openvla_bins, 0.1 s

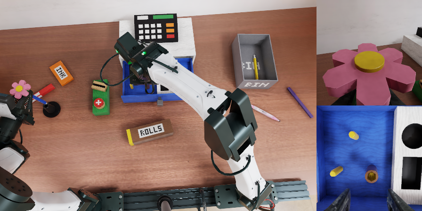R -45 -100 746, -6 1 100, 100 -5 6, 37. L -415 -38 655, 20 -89 41, 98 20 -6, 18. Camera 786, 0 -32 -95

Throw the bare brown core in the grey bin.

128 128 128 128 128 128 99 128 128 128 128 128 128 0
